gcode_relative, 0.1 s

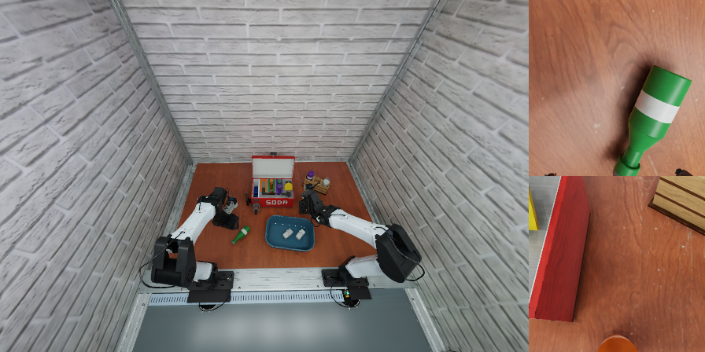R 337 -162 109, 70 2 -71, 4 -100 1, 23. L 224 224 91, 4 -25 -97, -34 -91 23, 62. Camera -124 69 906, 63 -1 -77, -2 -100 0

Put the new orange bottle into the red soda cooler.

T1 G91 G1 X0.0 Y-0.1 Z2.6 A0.0 B0.0 C0.0 S0.0
T2 G91 G1 X0.0 Y0.0 Z0.0 A0.0 B0.0 C0.0 S61.8
